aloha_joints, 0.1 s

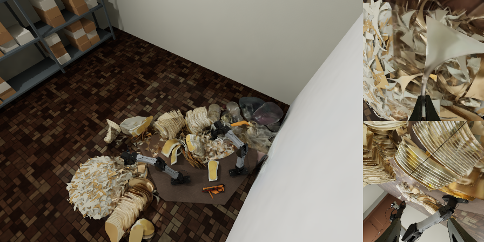R joints 30 104 109 -66 -34 88, 320 -15 291, 8 69 -72, -73 -45 -51, 61. L joints 68 129 129 -62 0 59, 202 815 187, 18 43 -88, 19 -90 -40, 6. Camera -552 382 1973, 55 -8 -83, -15 -99 0
[1.190, 2.248, 2.255, -1.089, 0.001, 1.037, 0.06, 0.524, 1.810, 1.908, -1.153, -0.592, 1.541, 0.67]

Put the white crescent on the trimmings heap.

[1.299, 2.361, 2.437, -1.096, 0.017, 1.083, 0.02, 0.524, 1.810, 1.908, -1.153, -0.592, 1.541, 0.67]
